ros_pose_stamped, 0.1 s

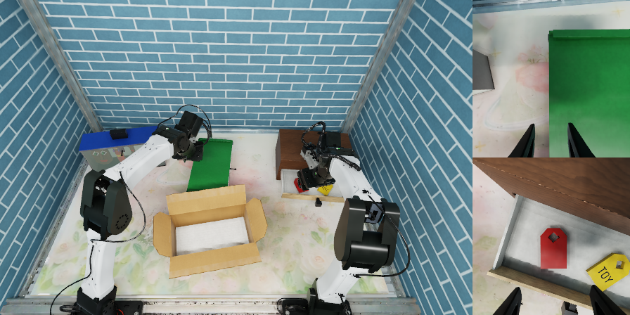R 384 -327 120, 33 9 -94, 26 -97 0, 65. L 493 92 140, 52 -4 -85, -8 -100 1, 32. Camera -132 -48 875, 64 -2 -77, -1 -100 2
right_pose: {position: {x: 0.3837, y: -0.3269, z: 0.1200}, orientation: {x: -0.976, y: -0.128, z: -0.172, w: 0.024}}
right_gripper: {position: 0.0654}
left_pose: {position: {x: 0.4933, y: 0.0921, z: 0.1403}, orientation: {x: 0.962, y: -0.036, z: 0.271, w: 0.013}}
left_gripper: {position: 0.0321}

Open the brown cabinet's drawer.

right_pose: {position: {x: 0.3841, y: -0.3263, z: 0.1186}, orientation: {x: -0.976, y: -0.129, z: -0.172, w: 0.023}}
right_gripper: {position: 0.0658}
left_pose: {position: {x: 0.4933, y: 0.0921, z: 0.1404}, orientation: {x: 0.962, y: -0.036, z: 0.271, w: 0.013}}
left_gripper: {position: 0.0317}
